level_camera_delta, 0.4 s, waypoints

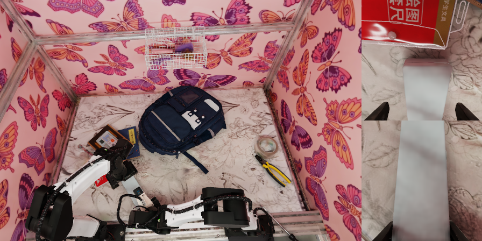R -183 964 185, -45 78 45, 79 11 61, 61. L -272 927 295, 0 100 0, 79 0 61, 76. Camera 983, -2 84 54, 100 3 0

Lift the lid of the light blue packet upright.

R500500500500500500497 L502520504500501500501
